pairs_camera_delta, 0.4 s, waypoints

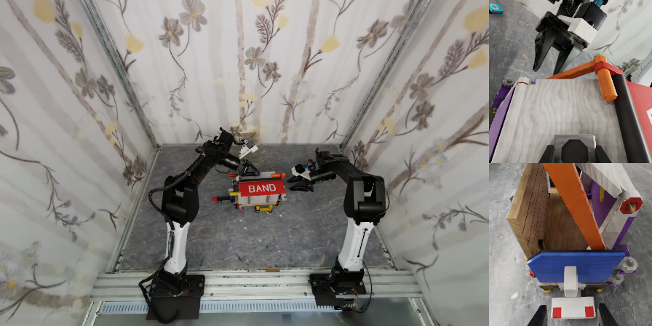R 215 102 922, -86 36 35, -7 -77 63, 38. L 50 41 846, 90 40 15, 7 21 -98, 30. Camera 893, 1 -64 -77

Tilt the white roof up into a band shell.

R: position x=+0 y=+0 z=-1 rotation rx=-0.1 ry=+0.2 rz=+0.2 grip=-1 | L: position x=+0 y=+4 z=-1 rotation rx=+5.5 ry=-0.9 rz=+0.8 grip=-5
